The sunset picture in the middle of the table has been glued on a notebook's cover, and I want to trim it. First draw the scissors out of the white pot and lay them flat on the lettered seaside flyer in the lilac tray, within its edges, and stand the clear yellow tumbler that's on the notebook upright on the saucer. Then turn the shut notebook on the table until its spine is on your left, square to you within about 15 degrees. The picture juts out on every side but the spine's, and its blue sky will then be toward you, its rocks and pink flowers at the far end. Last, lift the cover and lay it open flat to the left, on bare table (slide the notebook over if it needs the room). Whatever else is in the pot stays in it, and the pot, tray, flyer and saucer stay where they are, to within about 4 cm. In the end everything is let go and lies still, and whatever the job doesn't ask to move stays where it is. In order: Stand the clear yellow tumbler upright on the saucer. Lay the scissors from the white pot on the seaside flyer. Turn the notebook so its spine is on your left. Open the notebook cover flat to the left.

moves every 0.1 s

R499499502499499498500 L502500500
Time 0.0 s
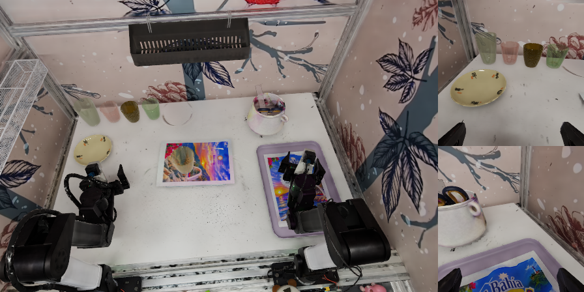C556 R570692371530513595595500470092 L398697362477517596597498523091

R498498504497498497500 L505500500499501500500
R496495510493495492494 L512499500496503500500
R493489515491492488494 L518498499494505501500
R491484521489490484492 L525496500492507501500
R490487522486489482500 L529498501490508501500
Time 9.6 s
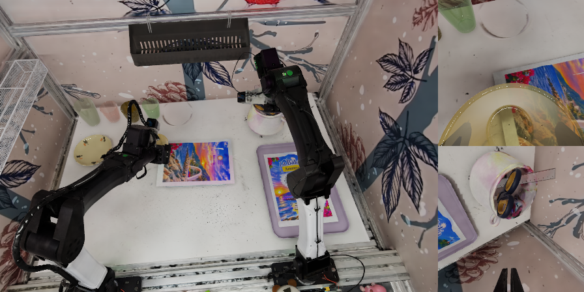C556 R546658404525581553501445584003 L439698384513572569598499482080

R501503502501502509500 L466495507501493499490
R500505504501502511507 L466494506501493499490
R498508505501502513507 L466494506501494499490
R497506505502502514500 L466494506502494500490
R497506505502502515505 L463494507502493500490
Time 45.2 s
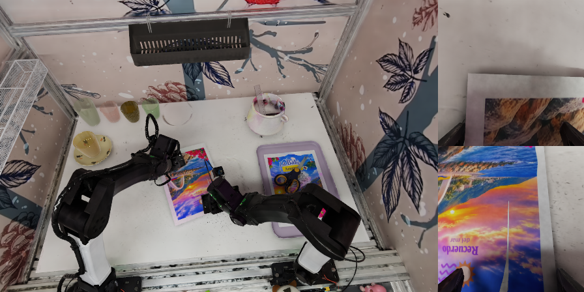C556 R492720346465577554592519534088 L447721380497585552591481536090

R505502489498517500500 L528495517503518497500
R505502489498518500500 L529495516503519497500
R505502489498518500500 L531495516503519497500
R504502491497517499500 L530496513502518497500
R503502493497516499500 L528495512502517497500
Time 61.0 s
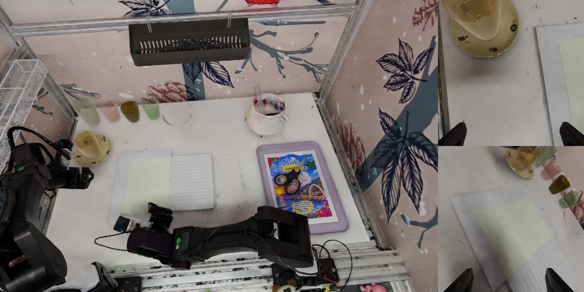C556 R440693320448551568542446573069 L378693353504586551600499494090

R502499505
R501499504
R500498502
R499498501
R499498501
R499498500
R498498500
R498498500
R498498500
R498498500
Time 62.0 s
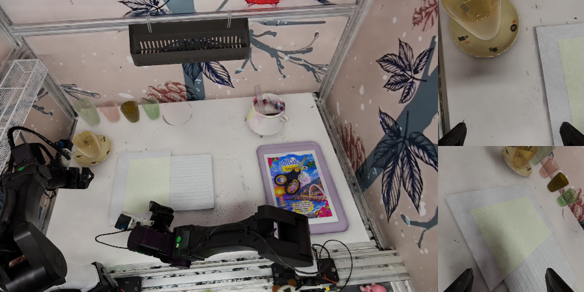C556 R441693321449551569543446572069 L378693353504586551600499494090

R498499500
hold
hold
hold
hold
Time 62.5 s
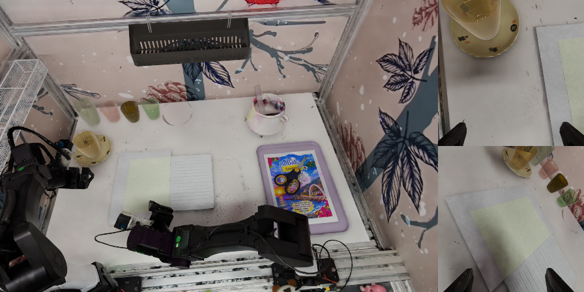C556 R440692321449551569544446572069 L378693353504586551600499494090

hold
hold
hold
hold
hold
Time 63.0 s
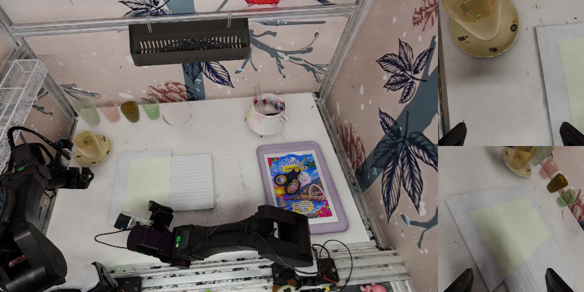C556 R440692321449551569544446572069 L378693353504586551600499494090

hold
hold
hold
hold
hold
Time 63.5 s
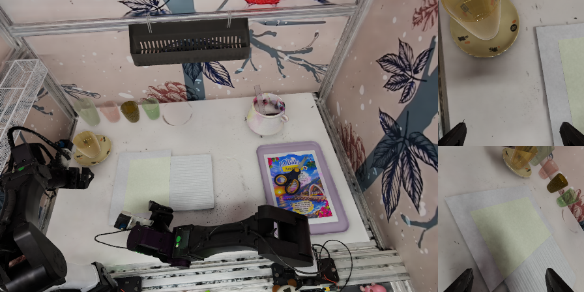C556 R440692321449551569544446572069 L378693353504586551600499494090

done
